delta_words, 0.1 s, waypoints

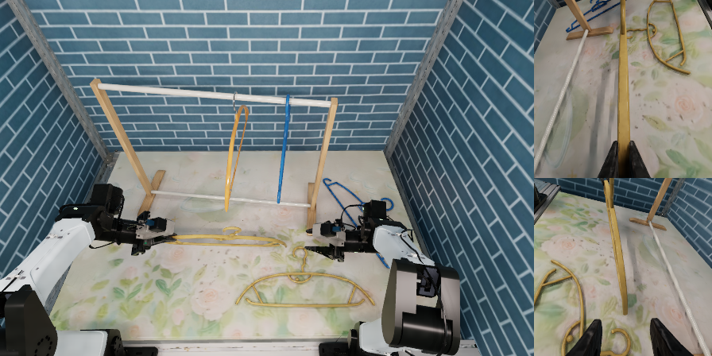R 124 728 401, -91 36 22, 12 -28 95, 42. L -249 706 394, 78 59 19, 4 26 -96, 10. Camera 881, 1 76 65, 100 -1 0

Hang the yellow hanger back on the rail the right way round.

R left 8 up 6 near 10 tipnear 2 ccw 3 tipleft 2 close 1 L right 13 up 17 near 7 tipnear 1 cw 3 tipright 4 close 10
